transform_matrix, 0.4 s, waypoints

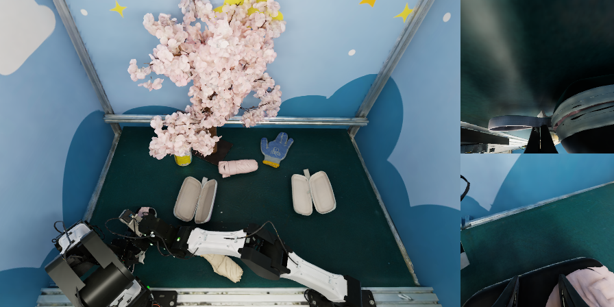R 222 377 53, 39 81 -43, 91 -42 1, 43. L 119 353 24, 8 -44 -89, 98 -13 15, 0. Camera -122 67 891, 63 -3 -78, -1 -100 3
right matrix: 0.171 0.907 0.386 0.222 0.398 -0.422 0.815 0.377 0.902 0.014 -0.433 0.053; gripper: 0.043
left matrix: 0.185 0.979 0.080 0.119 0.887 -0.132 -0.443 0.353 -0.423 0.153 -0.893 0.024; gripper: 0.000

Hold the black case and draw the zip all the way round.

right matrix: 0.186 0.907 0.378 0.218 0.440 -0.421 0.794 0.366 0.879 0.018 -0.477 0.026; gripper: 0.044
left matrix: 0.194 0.976 0.102 0.127 0.879 -0.127 -0.460 0.346 -0.435 0.179 -0.882 0.024
